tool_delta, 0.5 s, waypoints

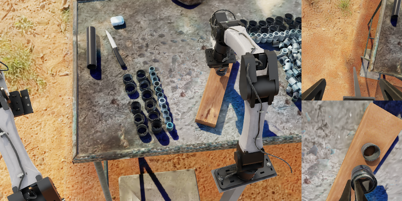R 253 1178 857, 2 99 12, 100 -3 9, 7. L -403 959 550, -14 89 44, 95 0 31, 92. Camera 1255, 0 86 52, 100 0 0

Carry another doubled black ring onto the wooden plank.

R498496515504497497494 L500500500
